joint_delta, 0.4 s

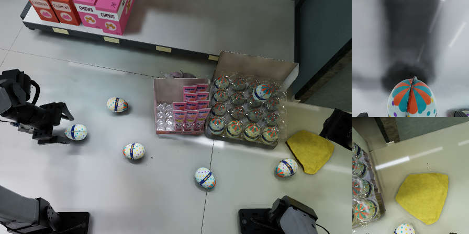R joints -29 54 63 -66 0 0, 200 -421 236, 47 -26 -84, -49 -87 0, 66. L joints 13 99 57 -54 25 -75, 271 298 47, 1 -43 -90, 100 -2 2, 74. Camera 0 -4 785, 39 -4 -92, -2 -100 3

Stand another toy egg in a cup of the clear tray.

L479528473549519484500
